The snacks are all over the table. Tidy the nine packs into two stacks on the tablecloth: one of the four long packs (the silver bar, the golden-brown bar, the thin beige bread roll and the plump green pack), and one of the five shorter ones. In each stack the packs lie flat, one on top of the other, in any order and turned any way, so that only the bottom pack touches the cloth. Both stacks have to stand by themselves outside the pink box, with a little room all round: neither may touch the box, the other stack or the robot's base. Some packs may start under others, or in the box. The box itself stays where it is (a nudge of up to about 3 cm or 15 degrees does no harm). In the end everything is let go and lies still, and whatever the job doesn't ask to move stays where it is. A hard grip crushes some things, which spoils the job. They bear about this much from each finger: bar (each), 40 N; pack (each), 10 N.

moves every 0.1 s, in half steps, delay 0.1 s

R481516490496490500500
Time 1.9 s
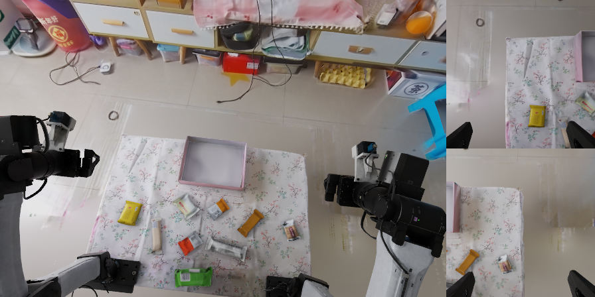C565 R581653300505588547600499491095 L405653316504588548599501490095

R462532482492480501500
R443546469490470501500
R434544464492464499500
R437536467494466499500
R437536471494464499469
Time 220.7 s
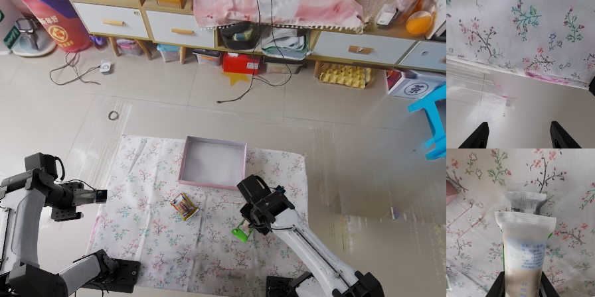C565 R528708285495600505573507432033 L388701291500600499516499401062

R498504502
R498504502
hold
hold
hold
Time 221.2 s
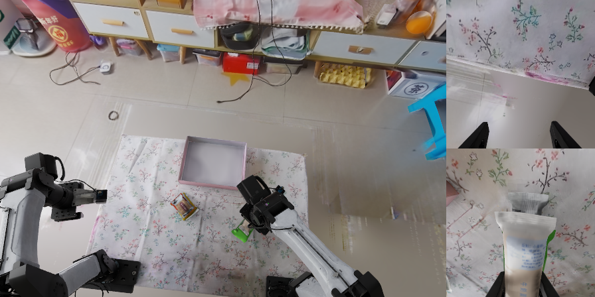C565 R528709285495600505573508432033 L388701291500600499516499401062

hold
hold
R498502498
hold
hold
R500502500500500500506
R500500500500500500506
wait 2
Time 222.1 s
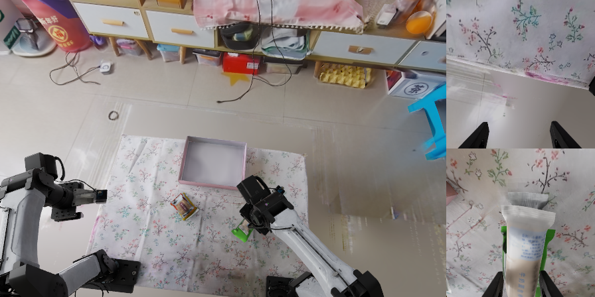C565 R528710285495600505573507432038 L388701291500600499516499401062

hold
hold
R500500500500500500506
R500500500500500500506
hold
hold
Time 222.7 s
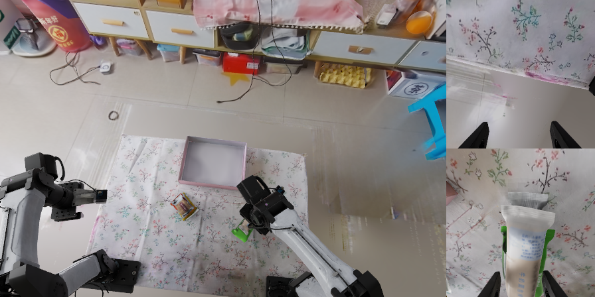C565 R528710285495600505573507432043 L388701291500600499516499401062

hold
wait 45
R500500500500500500511
R500500500500500500511
R500500500500500500505
hold
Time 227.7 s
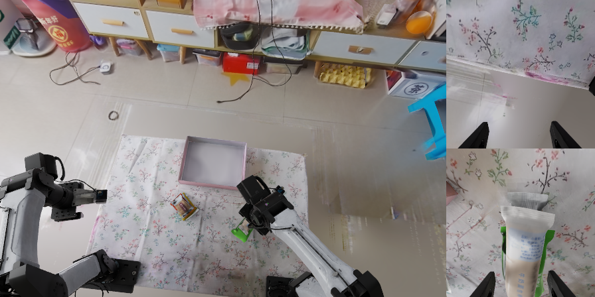C565 R528710285495600505573507432054 L388701291500600499516499401062

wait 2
R502488500
R502476498
R502454498
R498434500
R508426481500500500500
R521428456496500496500
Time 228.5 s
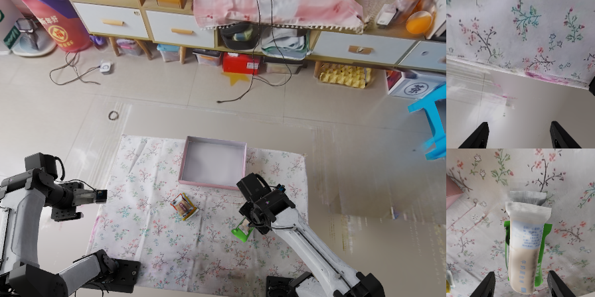C565 R528705286495600505573507432054 L388701291500600499516499401062

R531448439493500493500
R529464443493500493500
R525480455495500493500
R522488462496500496500
R520492466
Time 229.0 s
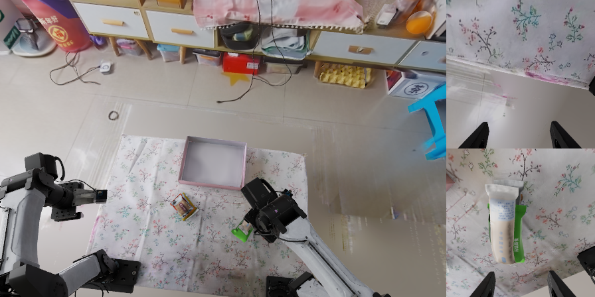C565 R531698278497600502574504432054 L388701291500600499516499401062

R517494470498500496500
R515496472
R515498474498502496500
R517498474
R514494479498502496500
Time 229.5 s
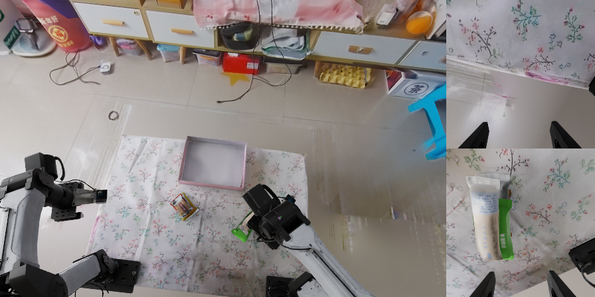C565 R533698274498600500574502433054 L388701291500600499516499401062

R510494485
R507494489
R507494493
R507494493
R507494493
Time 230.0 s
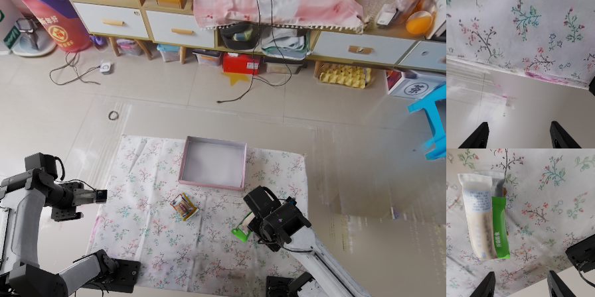C565 R534698272498600499574501432054 L388701291500600499516499401062

R507494495
R506496497
R504496500
hold
hold
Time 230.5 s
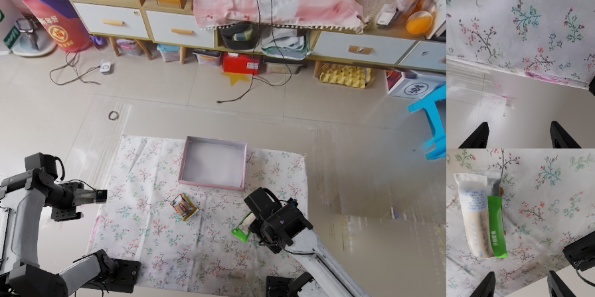C565 R535697271499600499573500432054 L388701291500600499516499401062

hold
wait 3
L530502503500510500500
L560504505500522500500
L558504503500520500500
L563504499500518500532
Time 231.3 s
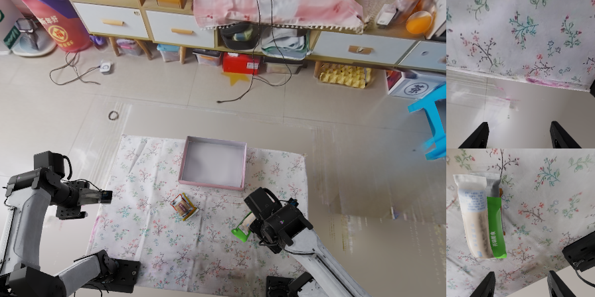C565 R535697271500600500573500432054 L394701293500600499507499400062

L566502499500518500532
L583504499498524500516
L563504497498516500500
L559504497498514500500
L565504497498514500500
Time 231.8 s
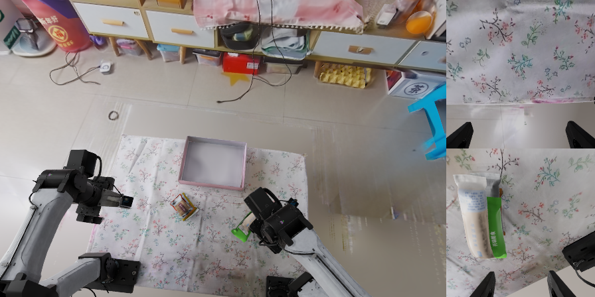C565 R535697271500600500573500432054 L408701294499600500489500401093

L583504499498522500500
L561504499498516500500
L560504505498514500500
L565500509500516500500
L585498516502522498500
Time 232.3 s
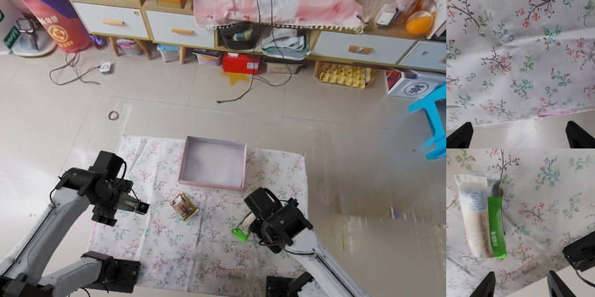C565 R535697272499600500573500432054 L421702293499600498473497404093

L565498515504516498500
L564498517504514496500
L573498516504518498500
L588496520504524496500
L571498516504518496500
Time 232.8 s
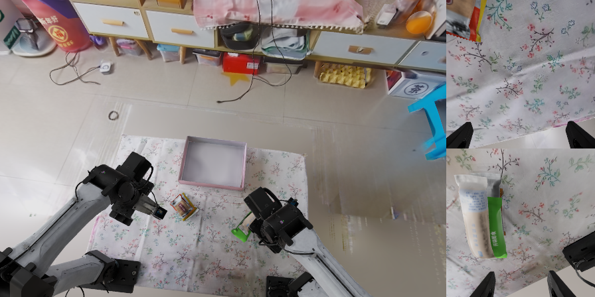C565 R535697272500600500573500432054 L436702294498600498456497410093

L566498518502516496500
L575500514502520498500
L591500516502524498500
L571502510502520498500
L561504513502516496500
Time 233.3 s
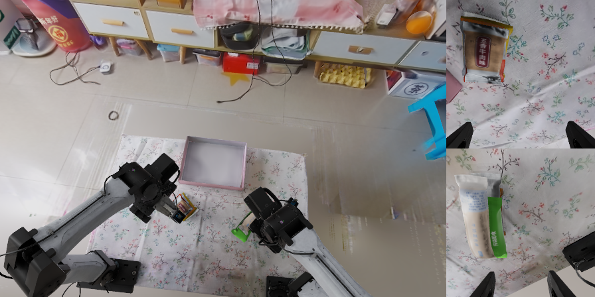C565 R535697272500600500573500432054 L451703295498600498441497419093

L555506512502516496500
L559508513502516496500
L557510510502518498500
L547508509500514498500
L533506510502510498500
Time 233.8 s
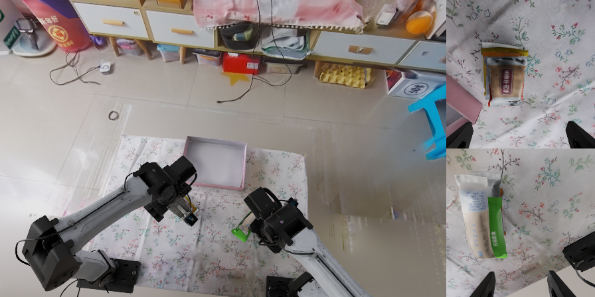C565 R535697272500600500573500432054 L461705296498600499433497426093

L525510509502508496500
L519512506500508498500
L519516506500508498500
L519520506500508498500
L520520504500508498500
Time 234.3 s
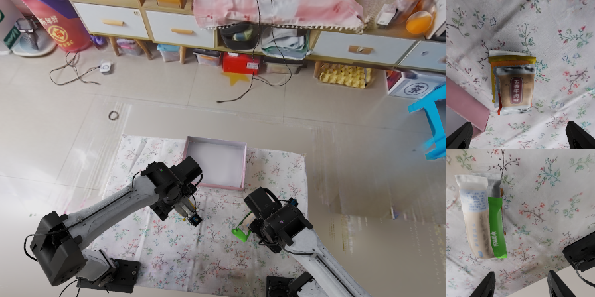C565 R535697272499600500573500432054 L464706297498600499430498429093

L518520504500508498500
L514518502500506500500
L510514501
L506512499
L504510500
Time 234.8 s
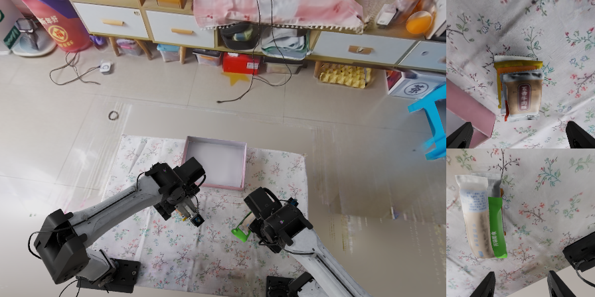C565 R535697272499600500573500432054 L466708297499600500428499430093

L504510500
L502510498
L502508498
L502506498
L500504498
L498504498
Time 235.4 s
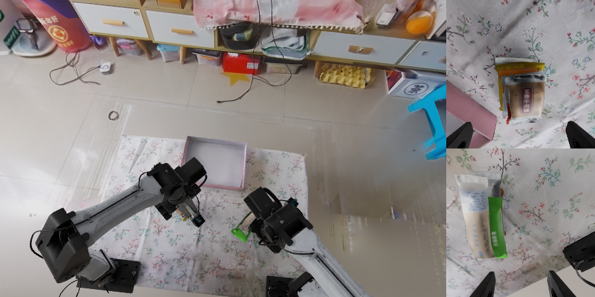C565 R535697272499600500573500432054 L467709298499600500427499431093

hold
hold
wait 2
L500506500
L500512498
L500514498
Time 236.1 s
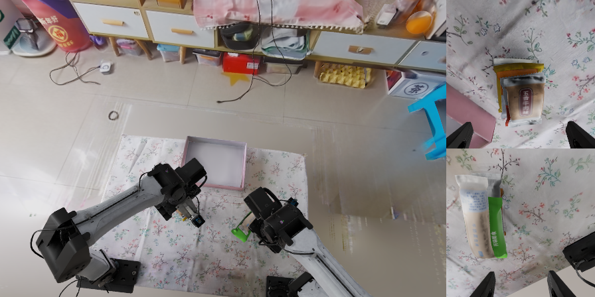C565 R535697272499600500573500432054 L467709297498600499427498431093

L502516500
L502516502
L502516502
L502518502
L504518502
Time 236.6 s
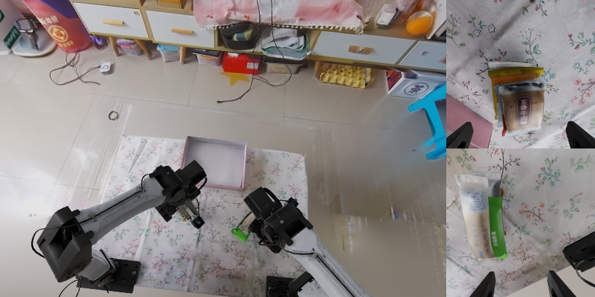C565 R535697272499600500573500432054 L466712297498600499427498431093

L504516502
L504516502
L504516502
L504516502
L504516502
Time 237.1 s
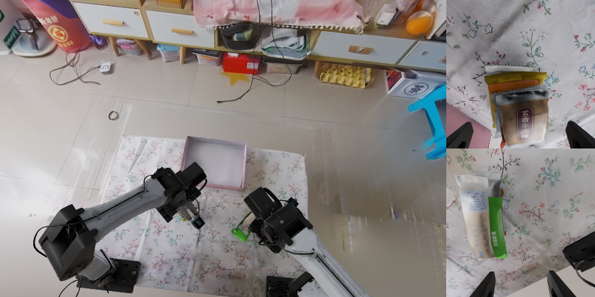C565 R535697272499600500573500432054 L466716297498600499427498431093

L504516502
L504516502
L502516502
L504518502
L502516502
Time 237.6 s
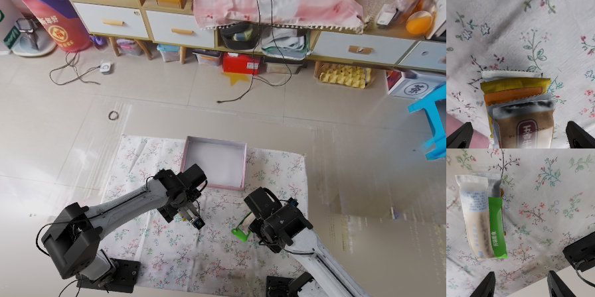C565 R535697272499600500573500432054 L466719297498600499427498431093

L504516504
L504516504
L504516504
L504516504500500498494
L505516507500498498494
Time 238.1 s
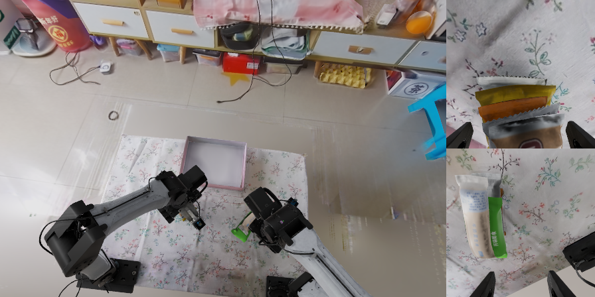C565 R535697272499600500573500432054 L466723297498600499427498431092

L505512507
L506508505500498498490
L506504505500498498490
L506500505500498498487
L505500507500498498492
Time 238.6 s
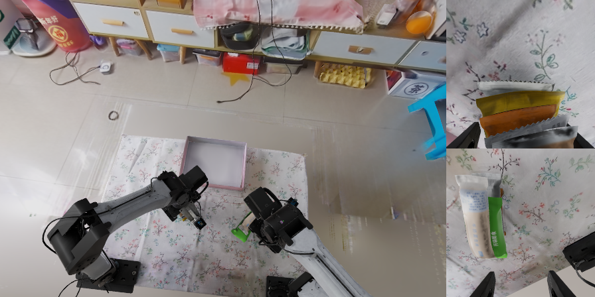C565 R535697272499600500573500432054 L467725297499600499427499432077

L507496507500498498489
L507494509500498498493
L509492509
L511492509
L511490509
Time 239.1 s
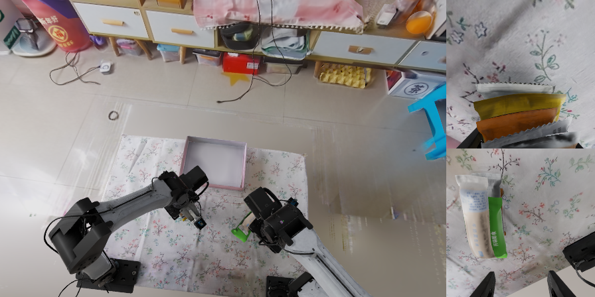C565 R535697272499600500573500432054 L467725297498600499427498432065

L509490509
L509490509
L509490509
L509492507
L504496502
